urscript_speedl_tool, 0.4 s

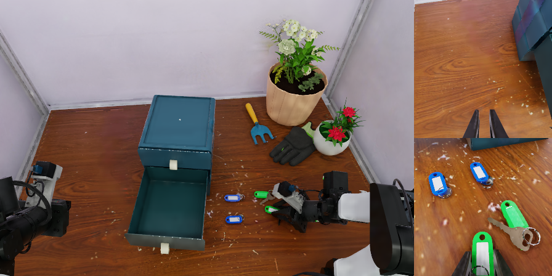R 204 761 372, -74 58 32, 39 -1 92, 22. L -327 586 298, 8 70 71, 99 0 -10, 13. Camera 776, 0 76 65, 100 0 0

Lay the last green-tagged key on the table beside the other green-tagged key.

speedl(in_tool([0.001, 0.000, 0.002, 0.00, -0.01, 0.01]), a=5) # right
rq_move(151) # right
speedl(in_tool([0.000, 0.000, 0.000, 0.00, 0.00, 0.00]), a=5) # left
rq_move(221) # left
